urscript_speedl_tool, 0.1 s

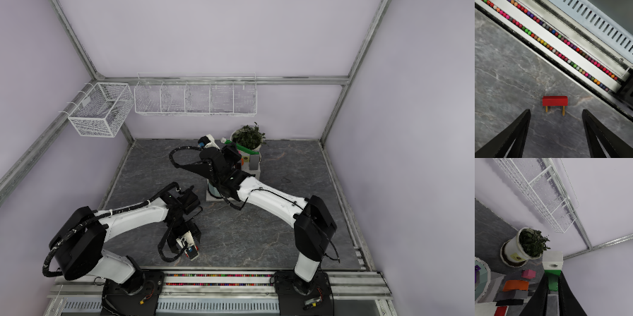R -18 568 538, 22 16 96, 57 -82 0, 15. L -184 827 248, 21 93 -31, -82 0 -57, 73. Camera 886, 0 77 64, 100 0 0

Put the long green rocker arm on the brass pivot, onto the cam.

speedl(in_tool([0.000, -0.029, 0.000, -0.07, 0.00, -0.26]), a=5) # right
rq_move(255) # right
speedl(in_tool([0.000, 0.000, 0.000, 0.00, 0.00, 0.00]), a=5) # left
rq_move(51) # left
